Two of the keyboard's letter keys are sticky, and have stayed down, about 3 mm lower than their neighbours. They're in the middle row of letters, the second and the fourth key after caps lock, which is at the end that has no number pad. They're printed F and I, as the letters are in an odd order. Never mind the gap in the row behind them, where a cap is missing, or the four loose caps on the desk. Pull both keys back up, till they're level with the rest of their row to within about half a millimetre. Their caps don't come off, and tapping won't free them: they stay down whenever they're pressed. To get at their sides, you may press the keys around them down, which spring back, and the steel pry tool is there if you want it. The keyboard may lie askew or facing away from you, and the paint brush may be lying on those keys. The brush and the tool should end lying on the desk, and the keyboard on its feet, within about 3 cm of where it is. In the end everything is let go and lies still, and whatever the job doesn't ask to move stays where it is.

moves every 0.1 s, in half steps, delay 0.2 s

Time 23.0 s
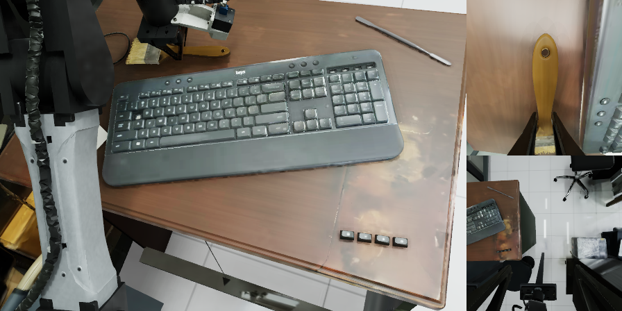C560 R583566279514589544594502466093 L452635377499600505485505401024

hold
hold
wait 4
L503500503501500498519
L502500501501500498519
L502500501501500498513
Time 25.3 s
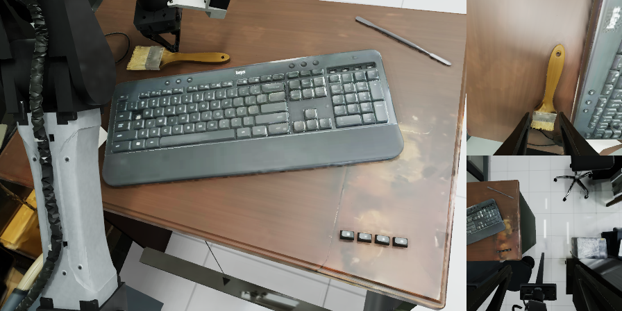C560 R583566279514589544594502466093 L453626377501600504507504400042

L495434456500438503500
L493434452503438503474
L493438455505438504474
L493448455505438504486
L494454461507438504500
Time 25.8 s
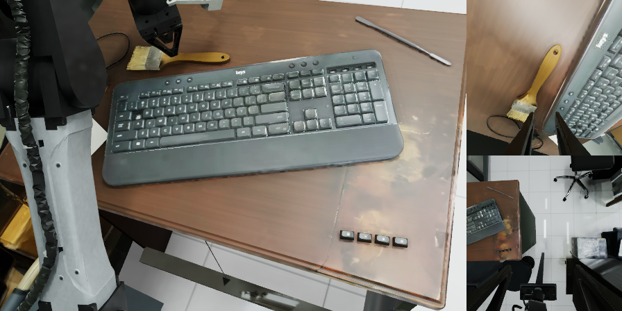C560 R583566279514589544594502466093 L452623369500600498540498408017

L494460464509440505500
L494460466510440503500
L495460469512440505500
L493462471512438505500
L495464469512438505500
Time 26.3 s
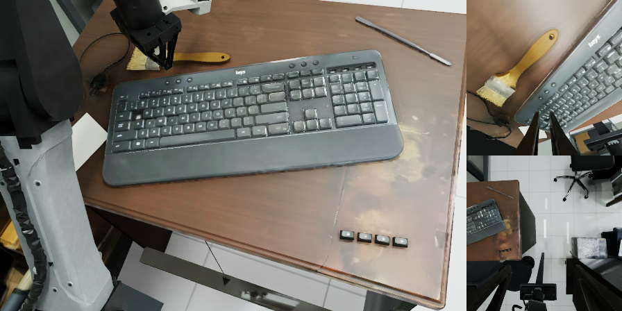C560 R583566279514589544594502466093 L451621359500600495569497428017

L493466468512438505500
L493468468510438503500
L493468468510438503500
L495470469510440503500
L496474468510440503500
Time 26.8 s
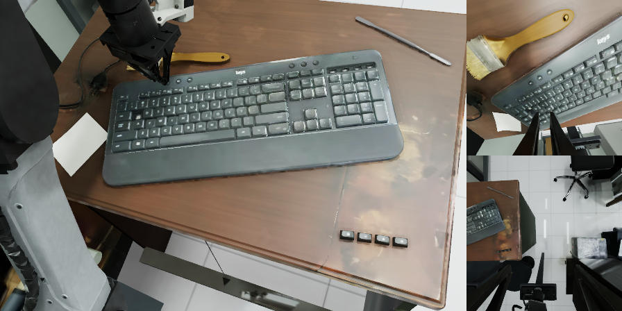C560 R583566279514589544594502466093 L450621351500600494590498456017

L495478469510440503500
L496482473510444503500
L497480485510454503500
L496484492510462503500
L497486497510470503500
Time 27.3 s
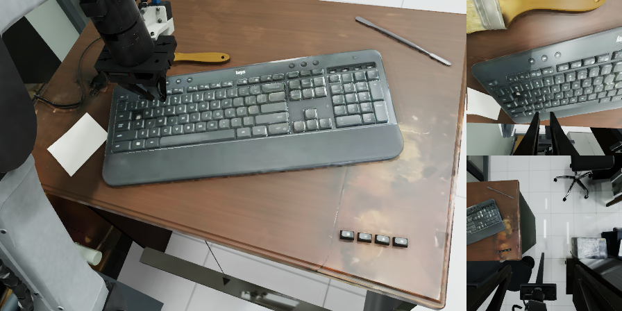C560 R583566279514589544594502466093 L450622343500600493599499486017

L495488496510474503500
L495486496510478503500
L496486502512484505500
L496486505512490505500
L495486509512494505500
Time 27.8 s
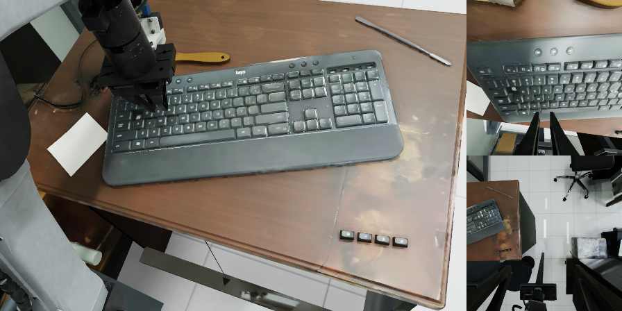C560 R583566279514589544594502466093 L450624341501600493600499500017

L496482507510496503500
L496478507510496503500
L495478506509496505500
L495478503509496505500
L495478503509496505500
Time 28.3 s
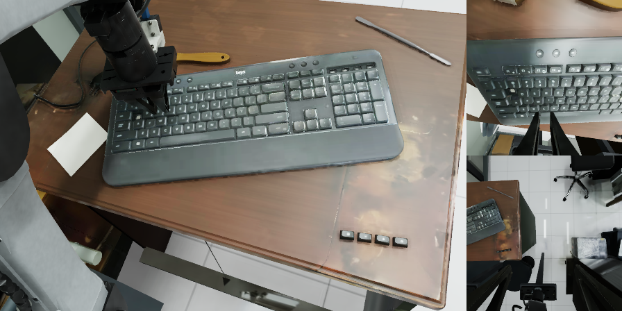C560 R583566279514589544594502466093 L450625342501600495600499501017

L495478503507498504500
L495484503505498504500
L496494502
L496498502
hold
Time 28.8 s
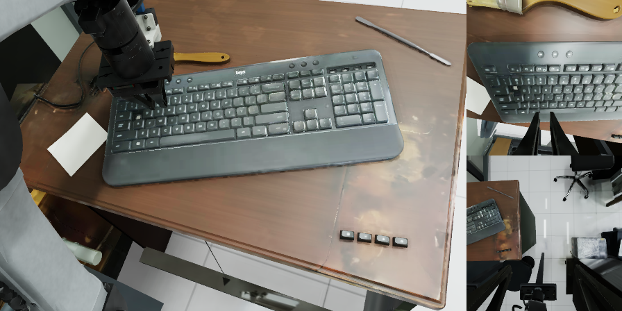C560 R583566279514589544594502466093 L449623342501600498600499503017

hold
hold
hold
hold
hold
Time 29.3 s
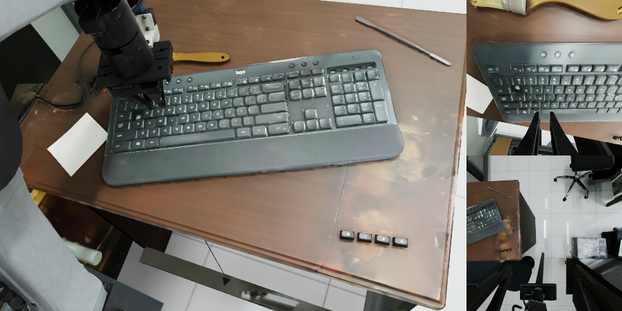C560 R583566279514589544594502466093 L449623342500600498600500503017

hold
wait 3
L504516498
L507528495
L508536494
L506538492
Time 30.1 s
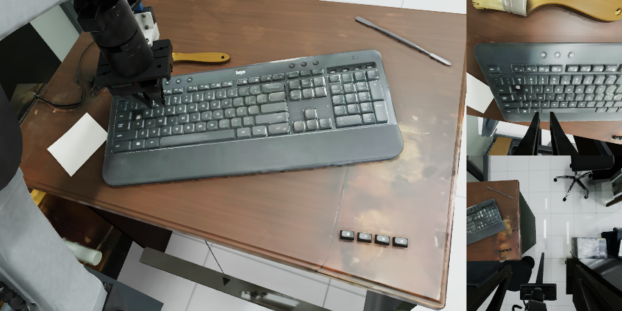C560 R583566279514589544594502466093 L449622343500600498600500503017

L510534495
L510532498
L511534496
L508532496
L507532498
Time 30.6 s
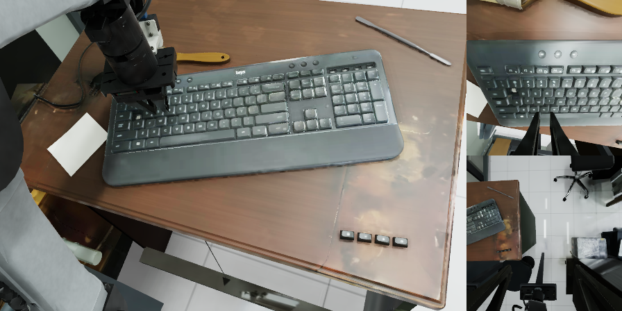C560 R583566279514589544594502466093 L450626342500600499600500503017

L505536497
L505536494
L504534493
L505528494
L505524494
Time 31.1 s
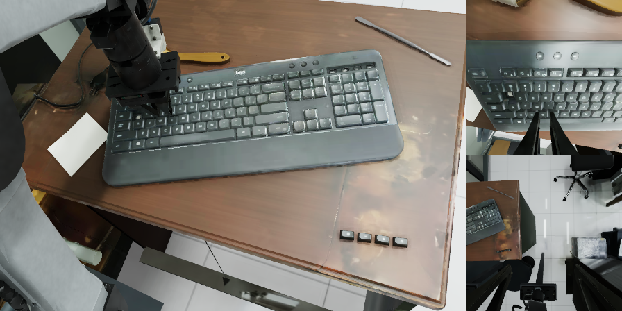C560 R583566279514589544594502466093 L450628342500600499600500503017

L504524493
L504524493
L504520493
L503512497
hold
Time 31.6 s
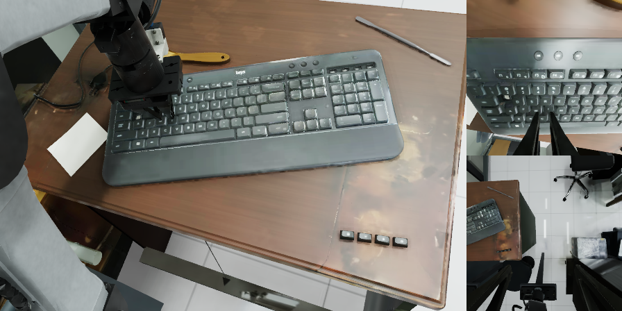C560 R583566279514589544594502466093 L450631341500600498600500503017

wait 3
L504502498
L508504496
L510504498
L508502496
L504500498
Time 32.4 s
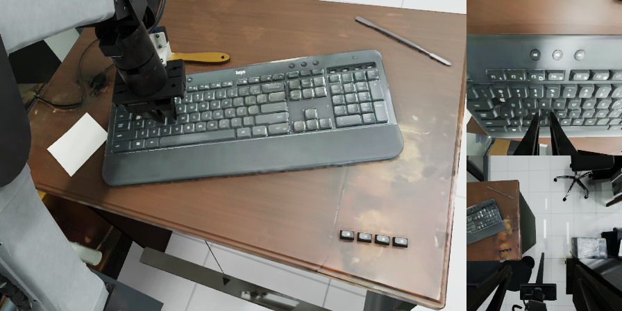C560 R583566279514589544594502466093 L451632341500600498600500503017

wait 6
L503498497
L503498497
L503498497
L503498497
L501498498
L500498497
hold
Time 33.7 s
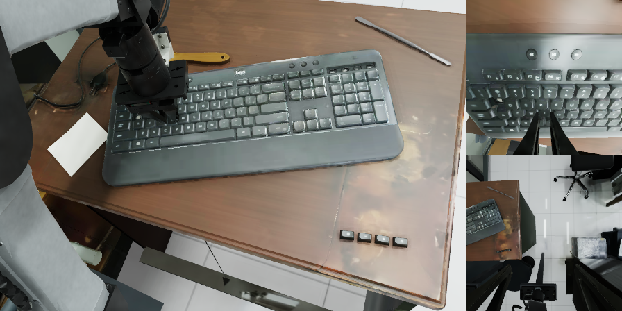C560 R583566279514589544594502466093 L452632341499600498600501503017

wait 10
L502496501
L502494501
L502496501
L502496501
L502496501
L502496501
L502496501
L502496501
L503496503
L503496503
L503496503
L502496501
L502496501
L503496503
L502496504
L502498504
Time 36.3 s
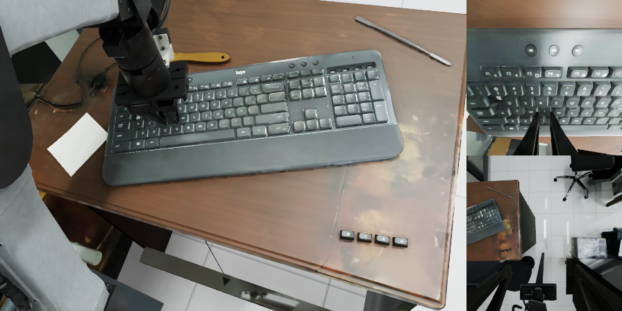C560 R583566279514589544594502466093 L452631340499600497600501503017

L502498504
L502498504
L502498504
L502498504
L502504504
L502510504
L500514503
L500520503
L500524503
L500524503
L500524503
L500522503
L500522500
L500522500
